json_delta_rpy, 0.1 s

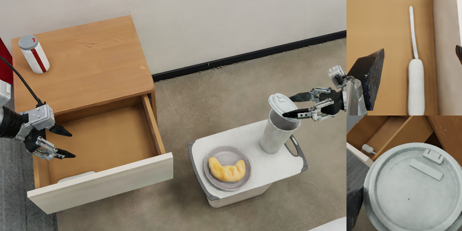R 423 -340 463, 44 79 -43, 64 -61 -46, 90. L 528 190 418, -9 -58 -81, -100 3 8, 63. Camera 92 77 1134, 51 -18 -84, -34 -94 0

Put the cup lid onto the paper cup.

{"right": {"position": {"x": -1.8, "y": -12.3, "z": -2.2}, "rotation": {"roll": -3.6, "pitch": -0.9, "yaw": 0.7}, "grip": 0.78}, "left": {"position": {"x": 0.9, "y": 10.3, "z": -8.1}, "rotation": {"roll": 2.8, "pitch": -0.2, "yaw": -0.2}, "grip": 0.61}}
